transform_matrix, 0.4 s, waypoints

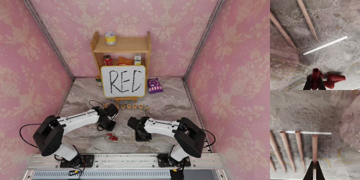R 126 -116 24, -1 -2 -100, 3 -100 2, 5. L 196 116 43, 3 -8 -100, -39 -92 6, 13. Camera -122 -64 874, 63 0 -78, -1 -100 -1
right matrix: 0.999 0.033 -0.013 0.126 0.032 -0.999 -0.024 -0.116 -0.014 0.024 -1.000 0.024; gripper: 0.005
left matrix: 0.920 -0.390 0.032 0.196 -0.386 -0.919 -0.079 0.116 0.060 0.060 -0.996 0.043; gripper: 0.013

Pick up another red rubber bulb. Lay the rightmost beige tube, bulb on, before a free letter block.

right matrix: 0.995 0.098 -0.032 0.129 0.101 -0.992 0.079 -0.112 -0.024 -0.081 -0.996 0.050; gripper: 0.000
left matrix: 0.727 -0.681 0.089 0.205 -0.649 -0.723 -0.236 0.102 0.225 0.114 -0.968 0.069; gripper: 0.009
